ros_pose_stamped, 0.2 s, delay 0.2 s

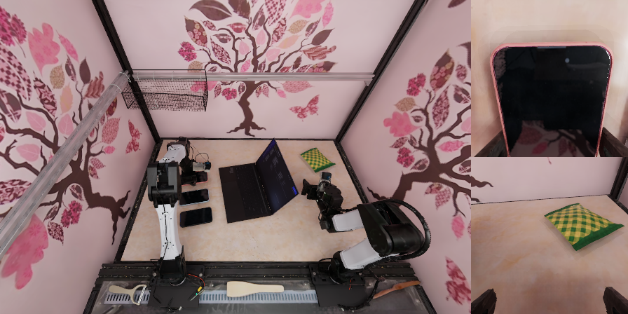R 370 -301 91, 95 -7 -30, -8 -100 -3, 93. L 446 308 23, 3 -12 -99, -99 -16 -1, 74. Camera -124 90 870, 64 -1 -77, -1 -100 0
right_pose: {position: {x: 0.3699, y: -0.3006, z: 0.0914}, orientation: {x: 0.806, y: -0.043, z: 0.590, w: 0.010}}
right_gripper: {position: 0.0926}
left_pose: {position: {x: 0.4462, y: 0.3079, z: 0.0231}, orientation: {x: 0.761, y: -0.646, z: 0.053, w: 0.036}}
left_gripper: {position: 0.0742}

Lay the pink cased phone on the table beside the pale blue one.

left_pose: {position: {x: 0.4418, y: 0.3054, z: 0.0158}, orientation: {x: 0.759, y: -0.648, z: 0.046, w: 0.048}}
left_gripper: {position: 0.0559}
